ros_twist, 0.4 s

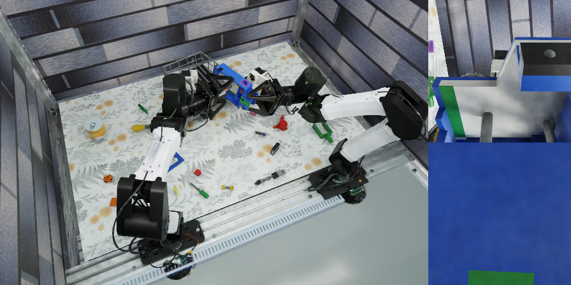R 197 -25 303, 4 98 18, 14 17 -98, 49. L 251 22 310, 23 -96 -14, -11 -17 98, 94. Camera -344 303 955, 55 -22 -81, -38 -92 0

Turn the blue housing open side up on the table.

right_twist: {linear: {x: 0.001, y: 0.000, z: -0.001}, angular: {x: 0.00, y: 0.00, z: 0.00}}
right_gripper: {position: 0.039}
left_twist: {linear: {x: -0.002, y: -0.024, z: -0.007}, angular: {x: 0.00, y: 0.02, z: -0.02}}
left_gripper: {position: 0.094}
